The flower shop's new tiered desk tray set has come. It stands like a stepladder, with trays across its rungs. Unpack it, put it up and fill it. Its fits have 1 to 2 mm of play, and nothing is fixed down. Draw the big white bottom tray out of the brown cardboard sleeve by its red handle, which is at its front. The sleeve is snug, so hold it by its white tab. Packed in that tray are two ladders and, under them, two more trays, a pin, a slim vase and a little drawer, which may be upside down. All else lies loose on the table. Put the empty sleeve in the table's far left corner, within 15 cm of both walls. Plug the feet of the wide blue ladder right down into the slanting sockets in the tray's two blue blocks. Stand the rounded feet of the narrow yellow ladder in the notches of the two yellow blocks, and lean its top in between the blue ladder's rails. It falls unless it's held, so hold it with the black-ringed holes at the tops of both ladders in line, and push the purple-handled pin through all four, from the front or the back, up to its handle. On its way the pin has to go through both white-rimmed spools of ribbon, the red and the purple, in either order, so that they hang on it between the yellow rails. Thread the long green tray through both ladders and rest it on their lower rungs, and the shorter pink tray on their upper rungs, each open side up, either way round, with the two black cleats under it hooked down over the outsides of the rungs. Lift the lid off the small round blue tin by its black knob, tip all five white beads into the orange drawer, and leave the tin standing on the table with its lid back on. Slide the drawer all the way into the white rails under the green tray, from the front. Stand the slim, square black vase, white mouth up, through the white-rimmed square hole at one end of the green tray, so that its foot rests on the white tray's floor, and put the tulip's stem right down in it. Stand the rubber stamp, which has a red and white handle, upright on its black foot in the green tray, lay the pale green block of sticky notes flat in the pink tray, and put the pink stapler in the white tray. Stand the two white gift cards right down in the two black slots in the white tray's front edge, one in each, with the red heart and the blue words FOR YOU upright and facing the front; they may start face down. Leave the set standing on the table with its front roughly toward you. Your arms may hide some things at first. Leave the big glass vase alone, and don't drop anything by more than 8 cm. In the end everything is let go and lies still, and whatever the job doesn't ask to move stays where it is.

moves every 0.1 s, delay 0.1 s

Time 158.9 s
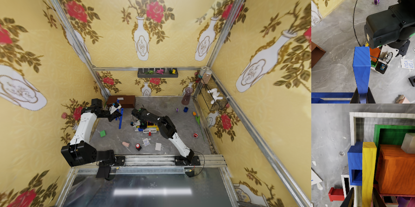C549 R470711350500600500494500600027 L426662352562568539554500416010

hold
R502500499
R502501499
R502500499
R502501499
R502501499
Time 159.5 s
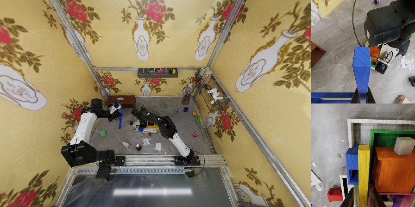C549 R469711350499600501494499600027 L426662352562568539554500416010

R502501499
R502502499
R502502499
R501503499
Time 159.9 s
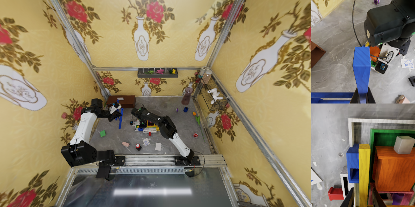C549 R470710350500600500494500600027 L426663352562568539554500416010

R501503499
R501503499
R501503499
R501503500
R501503499
R501502500500500499474
R501502500500500499474
R501502499499500499491
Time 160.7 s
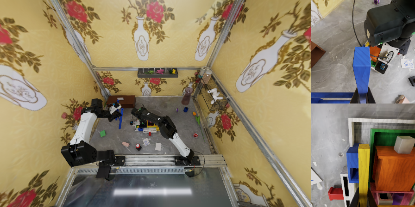C549 R470710350500600501494499600010 L426663352562568539554500416010

R501502499499500500492
R500502499499500500492
R500502500
R501496500501500501492
R501489500502500502492
R502480499503500503492
R503471498503500504492
R501465499503499505492
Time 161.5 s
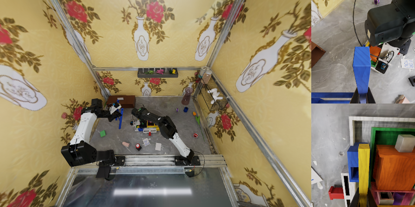C549 R471709349500600501494499600010 L426663352562568539554500416010

R500462500503499505492
R507467503501498503492
R515472506499498501492
R529475511497498499491
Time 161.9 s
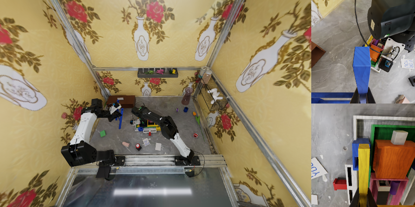C549 R474704350501600500494500600010 L426663352562568539554500416010

R537476514496498499492
R532476512497498500492
R533476509498498501492
R534479505498497502492
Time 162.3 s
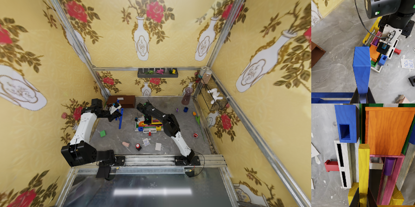C549 R485701356505600496496505600010 L426663352562568539554500416010

R538482504497497501492
R542485504498498502492
R542488504499498502492
R532489501500497503492
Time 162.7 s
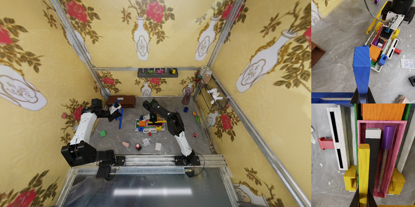C549 R499700357508599491497509600010 L426663352562568539554500416010

R528490503502497504492
R529492504503497505492
R535495503504497505492
R538496505505498505492
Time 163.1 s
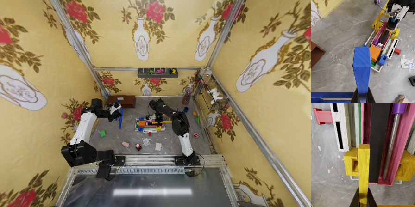C549 R511700356507599489497511599010 L426663352562568539554500416010

R537498506507497506492
R536500506508497506492
R522498507507496505492
R522500508508496505492
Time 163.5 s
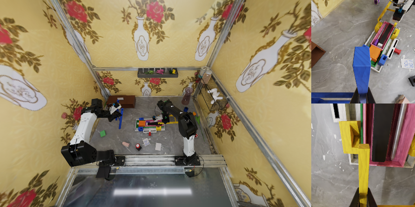C549 R525702355505599490498510599010 L426663352562568539554500416010

R525504509509496505492
R524504505508497504492
R527506507508498503492
R526509508509498503492
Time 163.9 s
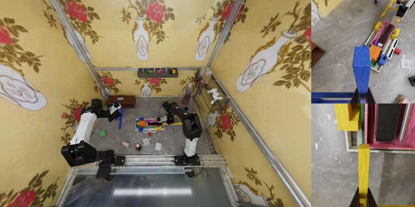C549 R533706356503600493498507600010 L426663352562568539554500416010

R529513504509498502492
R529516505509499502492
R523514508509499502492
R515511510509499502492
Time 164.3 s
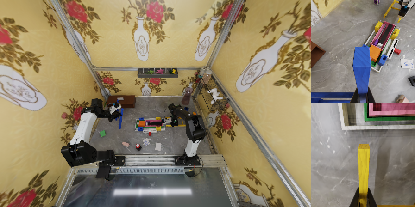C549 R543713353502600495500506600010 L426663352562568539554500416010

R508511510508498501492
R503510509507498501492
R501509508506498501492
R501508507505499501492
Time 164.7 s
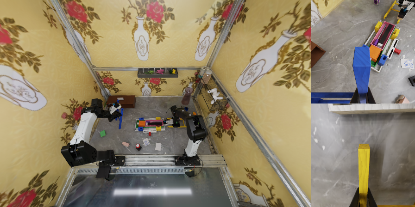C549 R545717354501600498499502600010 L426663352562568539554500416010

R501506506504499501492
R501506505503499501492
R501507503
R501510502
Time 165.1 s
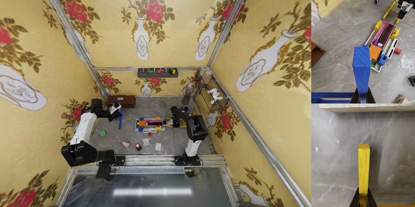C549 R546719354501600500499500600010 L426663352562568539554500416010

R501511500501499500492
R500509502
R500506502
R500504503
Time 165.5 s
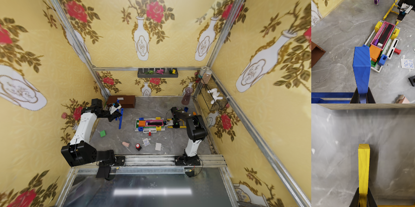C549 R546721354501600500499500600010 L426663352562568539554500416010

R500503502
R500503501
R500503501
R500503501
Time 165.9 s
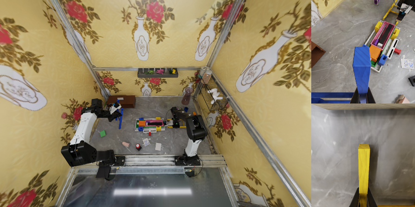C549 R546721354501600500499500600010 L426663352562568539554500416010

R500502501
hold
hold
hold
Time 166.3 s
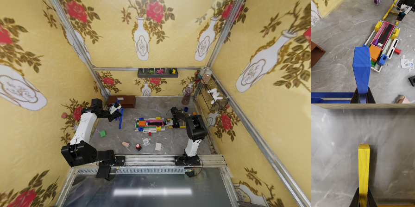C549 R546722355501600501498499600010 L426663352562568539554500416010

hold
R500500500499500500521
R500500499499500500521
R500500500499500500517
hold
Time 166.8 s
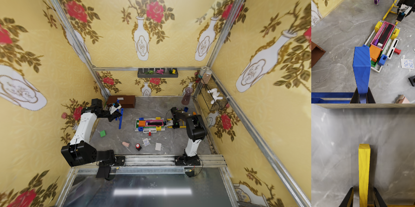C549 R546722355501600500498500600030 L426663352562568539554500416010

hold
hold
hold
R500488498
R501478495498500500500
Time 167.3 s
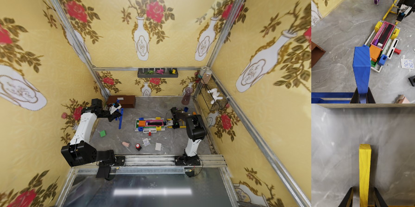C549 R546722354501600500498500600030 L426663352562568539554500416010

R500470498499500500500
R499463502502500500500
R500470502
R500480499
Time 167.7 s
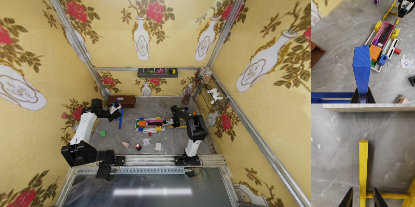C549 R546714355501600500498500600030 L426663352562568539554500416010

R493488495500501499500
R485489495499502498500
R472486499500502497500
R461485501500502496500
